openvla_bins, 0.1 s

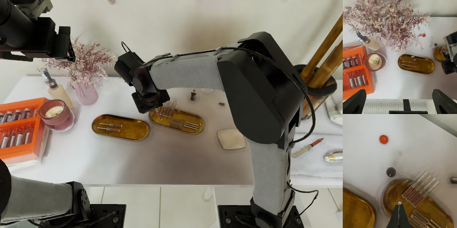R -62 -40 658, -1 14 99, 91 -41 7, 2. L -267 -127 421, -1 18 98, 100 1 1, 92. Camera 573, 1 -62 -78

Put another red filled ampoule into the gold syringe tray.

115 140 124 124 110 101 0 128 128 128 128 128 128 255
